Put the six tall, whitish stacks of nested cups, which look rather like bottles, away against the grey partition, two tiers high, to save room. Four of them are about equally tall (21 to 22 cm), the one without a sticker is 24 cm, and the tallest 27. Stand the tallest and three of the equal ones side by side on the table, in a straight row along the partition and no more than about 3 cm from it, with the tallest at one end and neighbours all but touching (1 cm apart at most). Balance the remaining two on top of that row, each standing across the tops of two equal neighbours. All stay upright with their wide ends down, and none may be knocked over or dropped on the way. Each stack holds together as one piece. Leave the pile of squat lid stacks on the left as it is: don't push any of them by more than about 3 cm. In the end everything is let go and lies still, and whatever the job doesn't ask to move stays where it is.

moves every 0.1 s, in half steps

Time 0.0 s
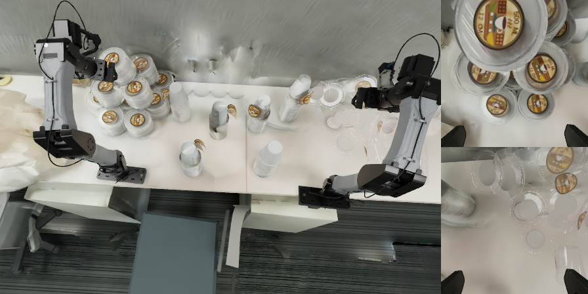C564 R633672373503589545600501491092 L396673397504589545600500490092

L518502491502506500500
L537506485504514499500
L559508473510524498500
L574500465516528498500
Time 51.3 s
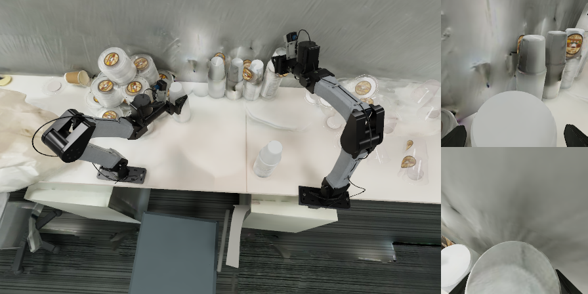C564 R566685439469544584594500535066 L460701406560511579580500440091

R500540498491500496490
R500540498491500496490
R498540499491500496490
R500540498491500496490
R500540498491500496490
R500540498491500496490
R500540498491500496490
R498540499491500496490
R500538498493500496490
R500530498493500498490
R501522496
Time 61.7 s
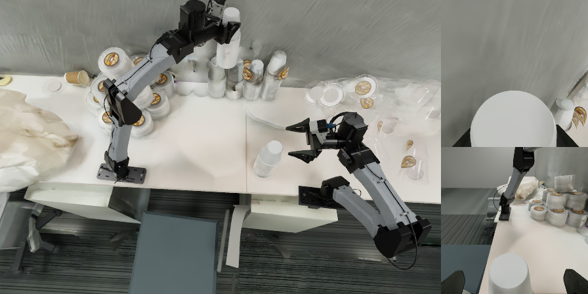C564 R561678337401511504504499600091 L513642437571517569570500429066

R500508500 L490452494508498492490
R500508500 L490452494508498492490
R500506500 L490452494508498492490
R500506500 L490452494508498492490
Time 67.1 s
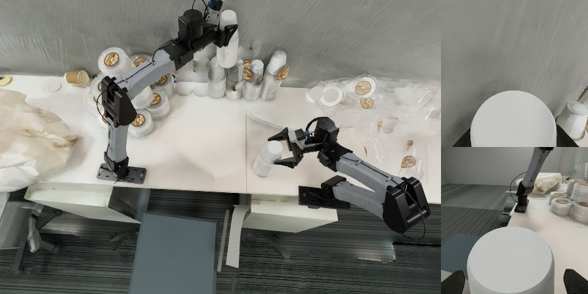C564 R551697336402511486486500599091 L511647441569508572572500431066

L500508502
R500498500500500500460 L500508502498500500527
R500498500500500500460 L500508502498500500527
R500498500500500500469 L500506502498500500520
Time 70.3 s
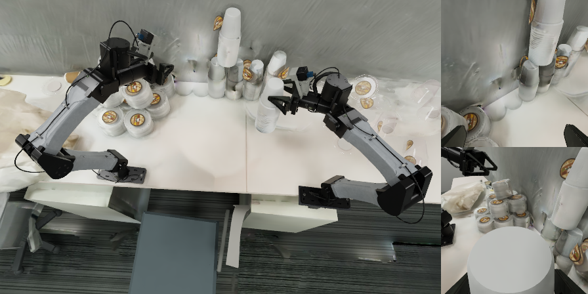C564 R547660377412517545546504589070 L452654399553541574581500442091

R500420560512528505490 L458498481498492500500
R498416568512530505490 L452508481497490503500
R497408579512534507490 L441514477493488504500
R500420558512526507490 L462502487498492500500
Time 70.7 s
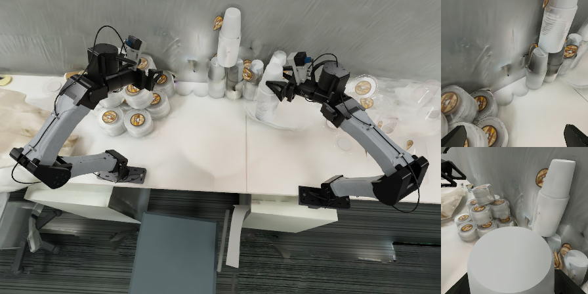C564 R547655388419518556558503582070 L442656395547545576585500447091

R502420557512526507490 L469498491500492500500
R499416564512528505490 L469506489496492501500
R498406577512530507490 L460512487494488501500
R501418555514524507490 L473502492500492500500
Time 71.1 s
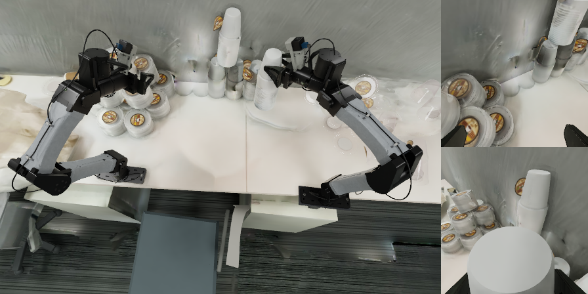C564 R546649398427519566567502574070 L436658391542547577588500452091

R503418555514524507490 L480498495502494500500
R500416560512526507490 L478502495498494500500
R498404575512528507490 L474506494498492500500
R500418551512522507490 L485500498
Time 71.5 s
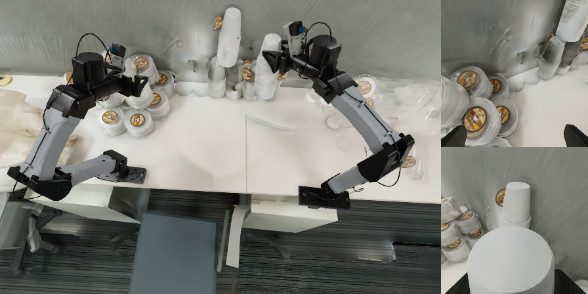C564 R545644409435519573575502566070 L431659389538548579590500456091

R501420553514522507490 L497496503
R500416558512522507490 L504496507
R496410569514522507490 L506498509
R495416571514522507490 L506498509
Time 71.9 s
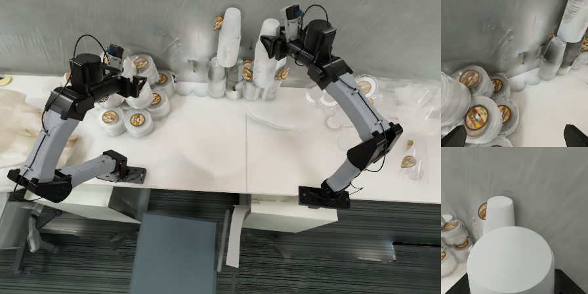C564 R543639419442520579581501559070 L430659388538547580590500457091

R493424565514520507490 L506498509
R495430557514518507490 L506498509
R493442545512514507490 L506498509
R492446535512510507490 L506498509
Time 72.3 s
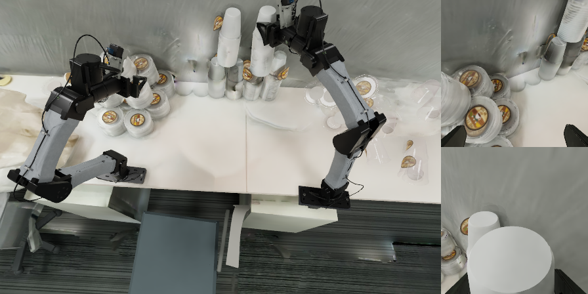C564 R541636429447520583584500554070 L430659388538547580590500457091

R492450525512508507490 L506498507
R492454518512506507490 L503494505
R494454510512504507490 L503494505
R493454506512504507490 L503494505
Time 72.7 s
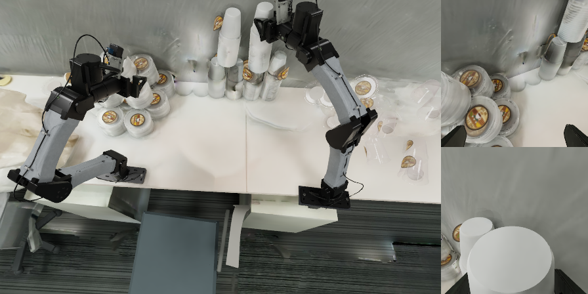C564 R539636434449520584585500552070 L430659389538547580590500457091

R493454506512504507490 L505494505
R493456506512504507490 L505494503
R491458506512502507490 L505494503
R493460506512502507490 L505492503
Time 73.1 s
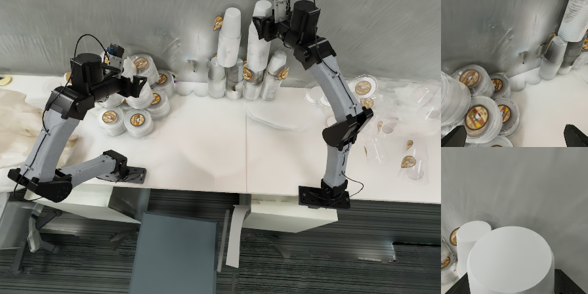C564 R538636436449519584585500552070 L430659389538548579590500457091

R494458501512502507490 L504492501
R497456497510502508490 L504492501
R499452494512502507490 L505492503
R500450492512502507490 L505492503
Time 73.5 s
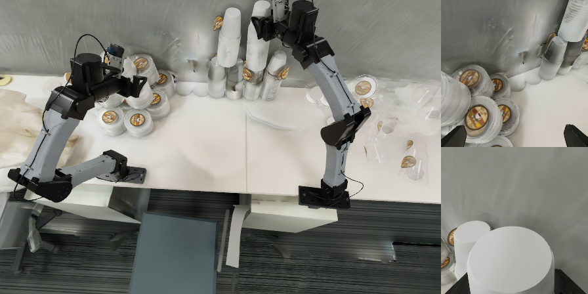C564 R537637437449519584586500552070 L430659389538548579590500457091

R500452492512502507490 L504492501
R500452492512502507490 L504492501
R500452492512502507490 L504492501
R500452492512502507490 L504492501
R500452492512502507490 L504492501
R500458492510502506490 L504492501
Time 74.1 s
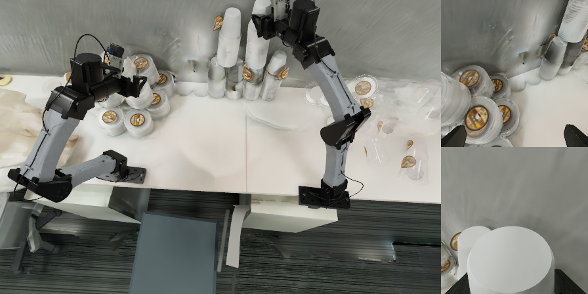C564 R537634436449516584586500552070 L430659389538547580590500457091

R501472496507502504490 L502494501
R502488500 L502494501
L502494500
L502494500
L502494500
L502494500
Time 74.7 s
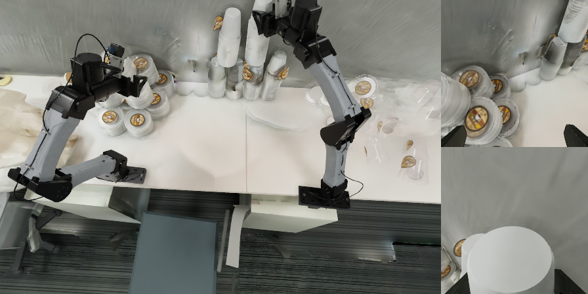C564 R537631435449513585586500551070 L430659389538547580590500457091

L502494500
L500494500
L500494500
L502494500
L501494498
L502494500
R500504500 L500494500
L500494500
L501494498
R490514509502498500490 L501494498
R481522517505498503490 L501494498
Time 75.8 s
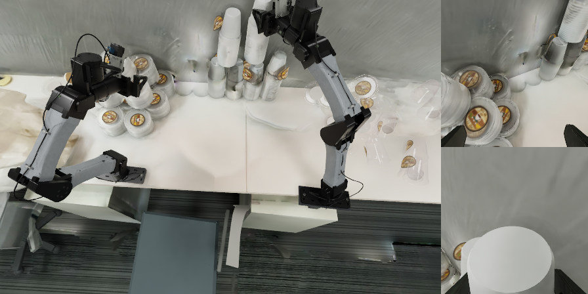C564 R537630436449510586586500551070 L430659389538547580590500457091

R480542517 L501494498
R481556515500498498490 L502494500
R487544507 L500494500
R497522495 L500494500
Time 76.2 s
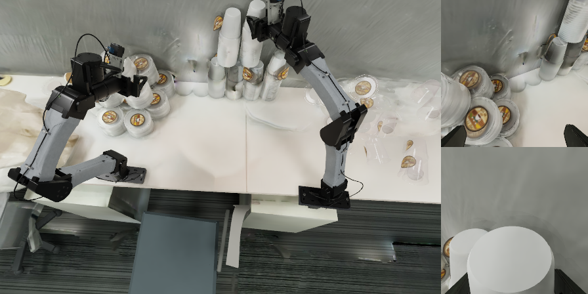C564 R533639440449510585586500552070 L430659389538547580590500457091

R503504489 L500494498
R507502486 L500494498
R510492481 L500494498
R511482479 L501494498
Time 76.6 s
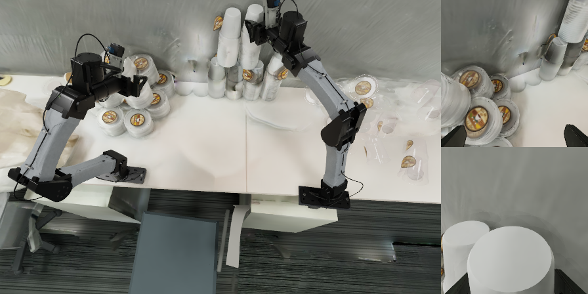C564 R533643441449510585586500552070 L430659389538547580590500457091

R510486481 L501494498
R510494481 L501494498
R508498484 L501494498
R508498484 L500494498
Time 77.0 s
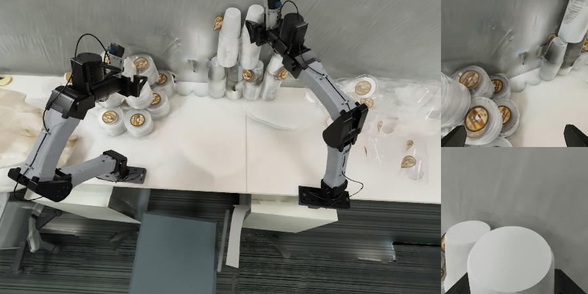C564 R533643440448508585586500552070 L430659389538547580590500457091

R507498486 L500494500
R507498488 L500494500
R505498488 L501494498
R505498488 L501494498
R507498488 L501494498
R505498488 L500494498
R507498488 L500494498
R505498488 L501494498
R505498488 L501494498
R505498488 L500494498
R507498488 L500494500
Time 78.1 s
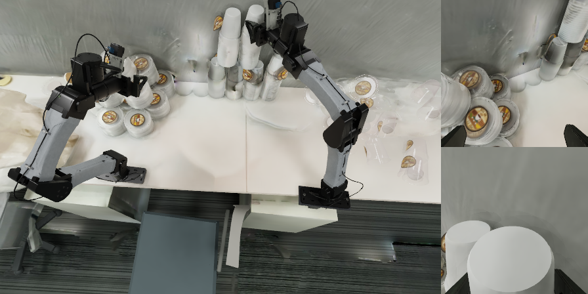C564 R533643440448508585586500552070 L430659389538547580590500457091

R505498488 L501494498
R505498488 L501494498
R504498491 L501494498
R504498491 L500494498
R504498491 L500494500
R504498491 L501494498
R504498491 L501494498
R504498491 L501494498
R504498491 L500494498
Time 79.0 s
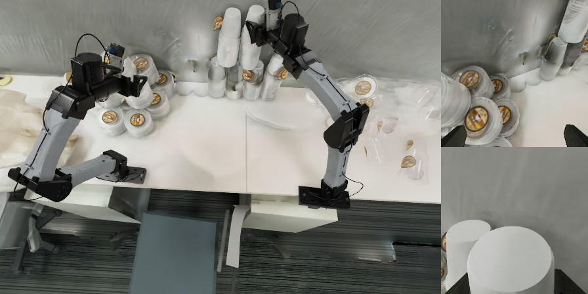C564 R533643440448508585586500552070 L430659389538547580590500457091

R504498491 L500494498
R504498493 L500494498
R503498495 L501494498
R501496496 L501494498
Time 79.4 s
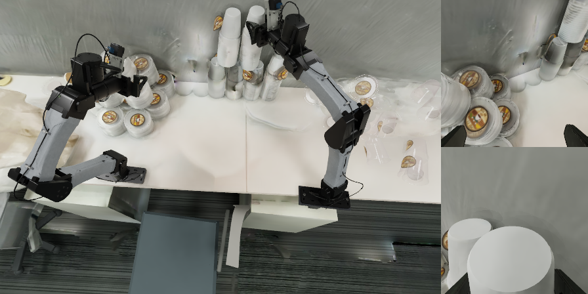C564 R534643439448509585586500552070 L430659389538547580590500457091

R501496498 L501494498
R501496498 L501494498
R501496498500500500523 L500494500
R501496498500500500523 L500494500
R501496498500500500518 L500494498
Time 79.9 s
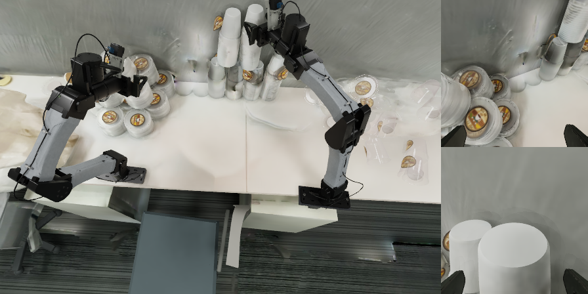C564 R534642439448508585586500552091 L430659389538547580590500457091

L501494498
R499508502 L501494498
R499510502 L500494498
R509506485 L500494500
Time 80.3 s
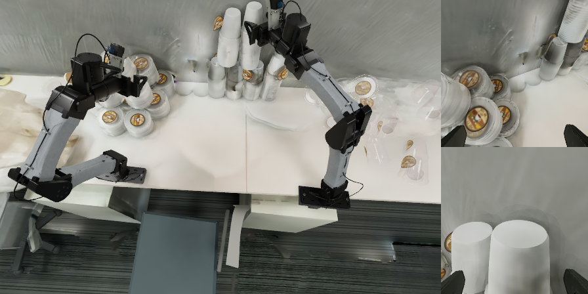C564 R534642438448508585586500552092 L430659389538547580590500457091

R519502469 L500494498
R532492447 L501494498
R542480434 L501494498
R537480441 L501494498
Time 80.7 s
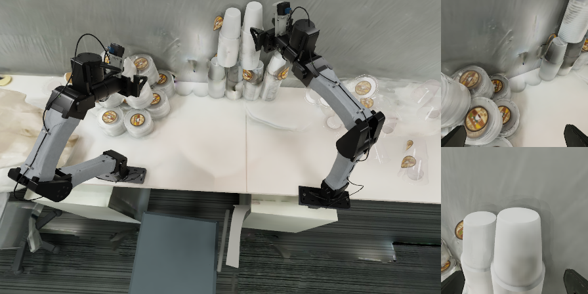C564 R540640429448509585586500552092 L430659389538547580590500457091

R534488446 L501494498
R528502456 L500494498
R524512463 L500494498
R520512470 L501494498
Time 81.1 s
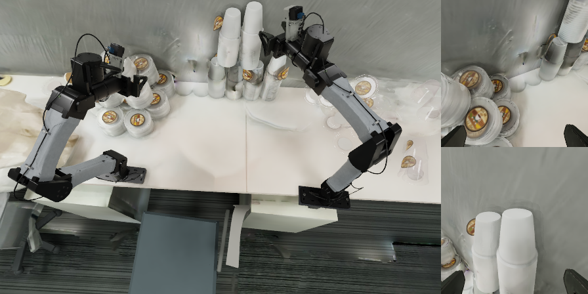C564 R546636420448507585586500552092 L430659389538547580590500457091

R512514483 L501494498
R509514487 L500494500
R506518492 L500494500
R506520492 L501494498
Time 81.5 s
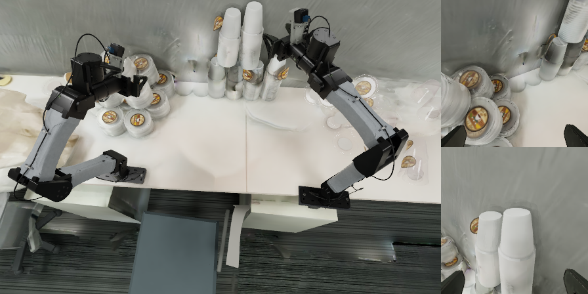C564 R548635416448506585586500552092 L430659389538547580590500457091

R506518492 L501494498
R506518492 L501494498
R506518492 L500494498
R507520494495500497500 L500494498
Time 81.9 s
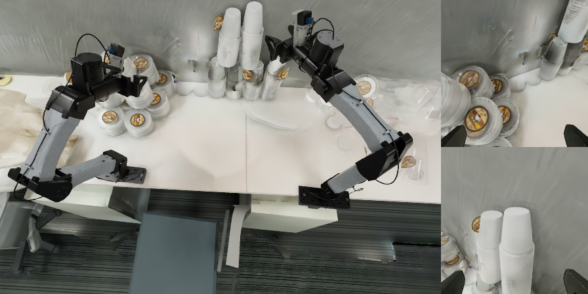C564 R549634413448506585586500552092 L430659389538547580590500457091

R504520499495500497500 L500494498
R499522504495500497500 L501494498
R498524507495500497500 L501494498
R496526509495500495500 L501494498
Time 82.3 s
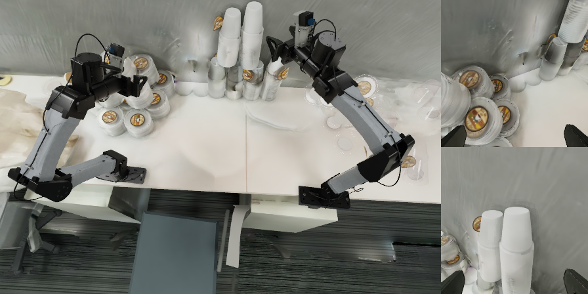C564 R550634412448505585586500552092 L430659389538547580590500457091

R496522509495500497500 L501494498
R496520509495500497500 L500494498
R496520509495500497500 L500494500
R496520509 L500494498
R496520509 L501494498
R496520509 L501494498
R496520509 L501494498
R496520509 L501494498
R496518509 L500494498
R496518509 L500494500
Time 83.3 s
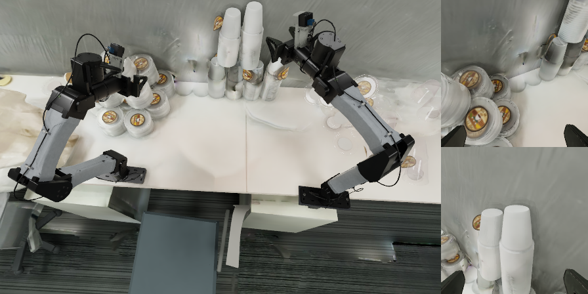C564 R550635412448506585586500552092 L430659389538547580590500457091

R496516509 L500494500
R496516509 L501494498
R496516509 L501494498
R496516509 L500494498
R498516509 L500494500
R498516509 L500494500
R498516509 L500494498
R496514509 L500494498
R498514509 L501494498
R498514507 L501494498
R498514507 L500494498
R498514507 L500494500
R498512507 L500494498
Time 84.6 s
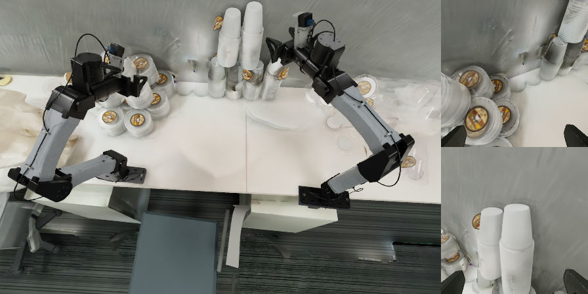C564 R550636412448507585586500552092 L430659389538547580590500457091

R498510507 L501494498
R498510507 L501494498
R498510507 L501494498
R498510507 L500494498
R498510507 L500494500
R498510507 L500494498
R498510507 L501494498
R497508505 L501494498
R497504503 L501494498
L500494498
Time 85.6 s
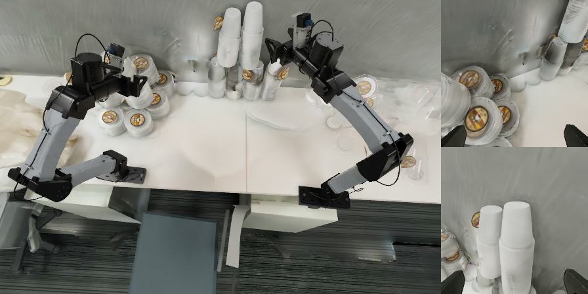C564 R550637413448508585586500552092 L430659389538547580590500457091

L500494500
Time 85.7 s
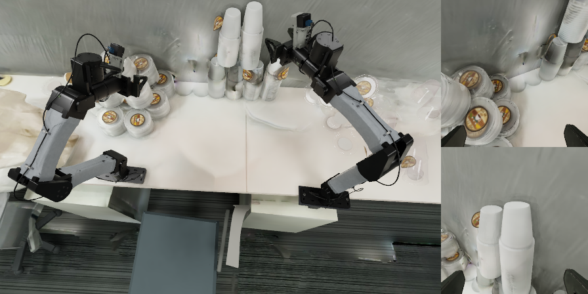C564 R550637413448508585586500552092 L430659389538547580590500457091

done
